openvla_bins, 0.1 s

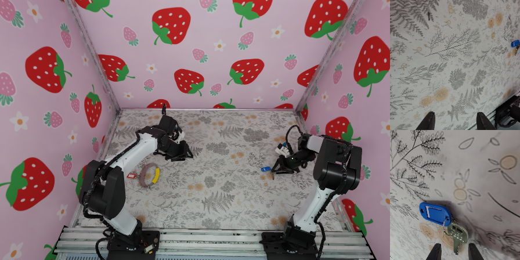R 393 200 936, -48 56 68, 88 33 36, 26. L -34 121 852, 58 44 69, 82 -31 -49, 40. Camera 880, -1 -64 -77

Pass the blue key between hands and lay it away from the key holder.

131 121 120 128 129 128 98 128 128 128 128 128 128 112
